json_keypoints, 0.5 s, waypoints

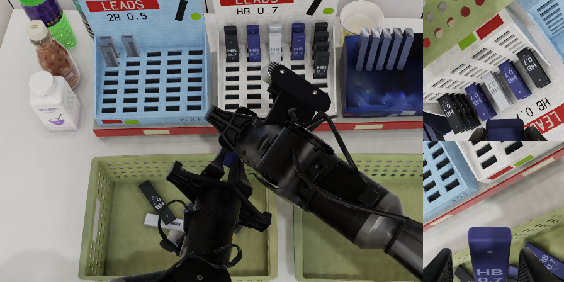R 338 51 214, 54 28 -80, -28 -83 -48, 34. L 313 79 177, 90 -4 -43, 27 83 48, 19. Camera -3 -3 879, 44 14 -89, 10 -99 -10
{"right": {"points": [273.2, 17.1, 309.5, 345.1, 73.4, 227.0, 330.0, 28.3, 200.9]}, "left": {"points": [204.8, 84.0, 228.2, 318.2, 95.1, 186.0, 307.7, 62.5, 167.2]}}

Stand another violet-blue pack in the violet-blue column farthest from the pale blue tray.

{"right": {"points": [274.4, 17.8, 302.8, 345.9, 73.9, 219.7, 330.6, 27.9, 193.7]}, "left": {"points": [204.4, 84.5, 227.4, 316.7, 93.4, 182.8, 308.0, 66.2, 167.4]}}
